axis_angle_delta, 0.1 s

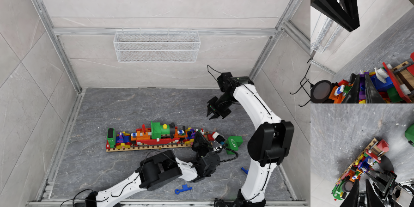R 386 -213 181, 6 27 -96, -75 -63 -22, 14. L 333 -164 98, 100 8 0, 6 -70 -71, 12. Camera -120 65 888, 64 -1 -77, 0 -100 1

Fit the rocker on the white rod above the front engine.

right position: 0.0 0.0 0.0; gripper: 1.4
left position: 0.0 0.9 0.5; rotation: -1.00 -0.06 -0.05 12.5; gripper: 0.0
